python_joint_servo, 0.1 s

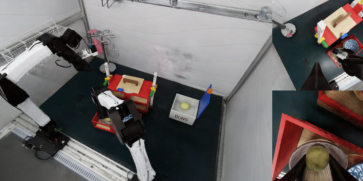R joints 59 121 94 -54 5 24, 234 69 55, 15 9 -98, 58 -82 1, 56. L joints -10 86 99 -75 9 17, 330 224 291, 43 -25 -87, -48 -88 1, 0. Camera -134 -299 817, 61 30 -73, 44 -90 0
right.servo_j([1.029, 2.115, 1.638, -0.938, 0.079, 0.423])
right.gripper.move(0.056)
left.servo_j([-0.168, 1.505, 1.728, -1.315, 0.160, 0.293])
left.gripper.move(0.000)

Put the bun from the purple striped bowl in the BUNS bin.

right.servo_j([1.028, 2.073, 1.760, -1.108, 0.077, 0.422])
right.gripper.move(0.052)
